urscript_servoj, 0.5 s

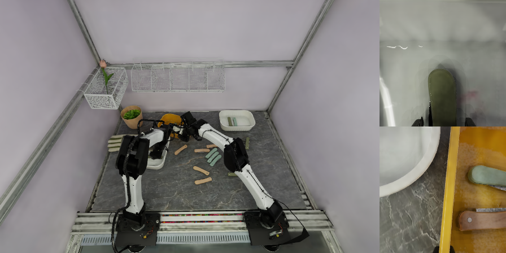R joints 39 152 139 -43 -12 -36, 476 123 53, 30 51 -81, 95 -26 19, 6. L joints -15 115 76 -54 -23 -98, 350 277 26, 4 39 -92, 99 -14 -1, 36. Camera -124 70 875, 64 -1 -77, -2 -100 1
servoj([0.6732, 2.6555, 2.4222, -0.7486, -0.2091, -0.6274]) # right
rq_move(238) # right
servoj([-0.2651, 2.0097, 1.3249, -0.9409, -0.4020, -1.7125]) # left
rq_move(158) # left

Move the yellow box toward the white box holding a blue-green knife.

servoj([0.4871, 2.5824, 2.4765, -0.7908, -0.3851, -0.9012]) # right
rq_move(255) # right
servoj([-0.2754, 1.9152, 1.5107, -1.2145, -0.3947, -1.6529]) # left
rq_move(157) # left
